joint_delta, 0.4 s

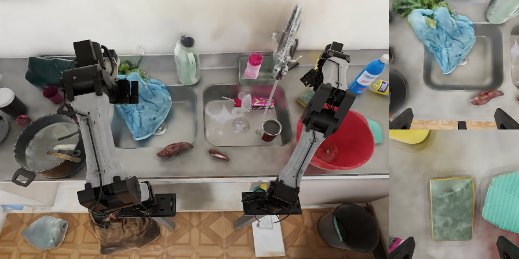R joints -26 133 119 -60 9 29, 454 -480 219, 16 -26 -95, -83 -56 1, 94. L joints 13 77 99 -83 6 11, 280 278 457, 50 1 -87, 0 -100 -1, 95. Camera -152 44 1037, 47 1 -89, -2 -100 -2

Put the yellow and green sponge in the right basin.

R498544465577495489501
